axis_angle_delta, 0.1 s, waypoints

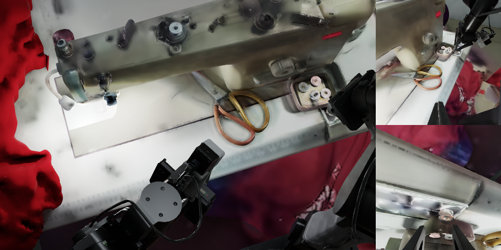R 246 -421 33, 30 11 -95, -41 91 -2, 36. L 182 -127 163, 44 -79 -42, -87 -49 0, 0. Camera 19 -36 989, 27 -9 -96, -30 -95 0

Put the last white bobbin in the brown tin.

right position: -0.8 0.7 -1.5; rotation: 0.57 0.61 0.55 2.7; gripper: 3.7
left position: 0.0 0.0 0.0; rotation: 0.67 -0.12 0.73 0.3
